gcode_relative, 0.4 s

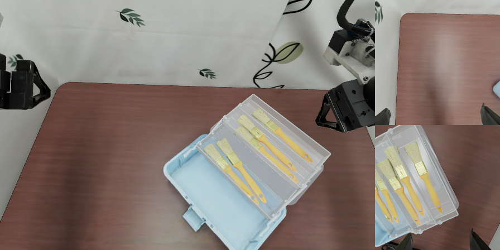R 289 -247 244, 25 6 -97, 32 -95 2, 57. L 277 281 297, 46 1 -89, 3 -100 0, 92. Camera 74 3 573, 49 2 -87, 4 -100 0

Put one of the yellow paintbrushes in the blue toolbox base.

T1 G91 G1 X11.1 Y14.8 Z-36.8 A-2.2 B8.5 C12.4 S31.3
